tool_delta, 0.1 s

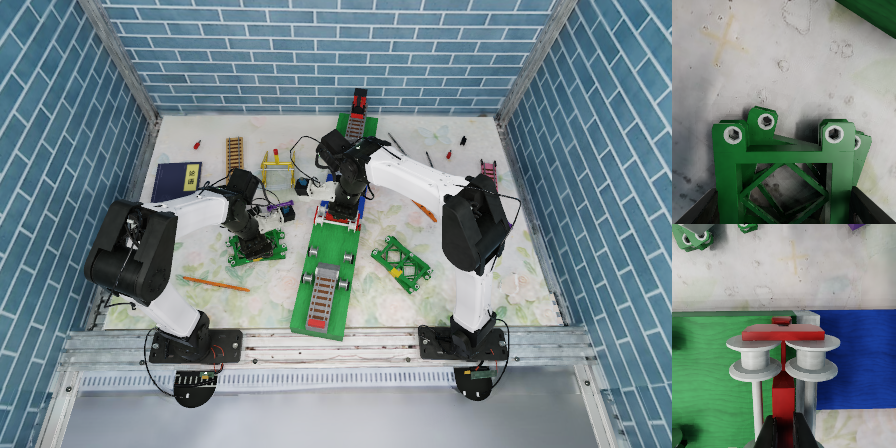R 22 778 471, -22 98 5, 18 -1 98, 12. L -167 862 434, 28 95 11, 34 1 -94, 78. Camera 890, 2 87 49, 100 -2 0

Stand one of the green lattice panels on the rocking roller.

R496499510502497500488 L501500499500501500458
